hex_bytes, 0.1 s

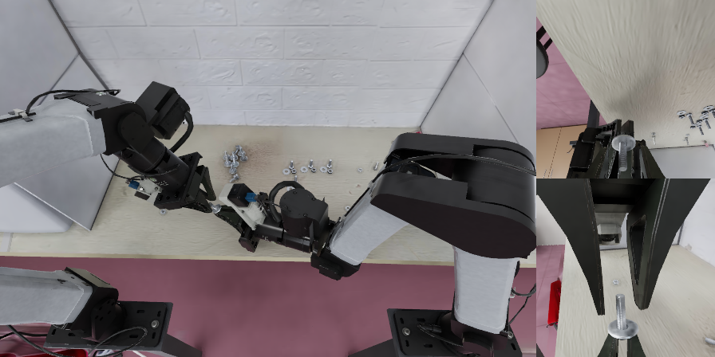R -100 489 282, -92 15 37, 35 -11 93, 9. L -120 459 286, 46 89 -2, 14 -5 99, 25. Camera 569, -1 80 60, 100 1 0

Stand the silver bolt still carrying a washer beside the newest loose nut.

800800800800800800FFF800800800800800800C14
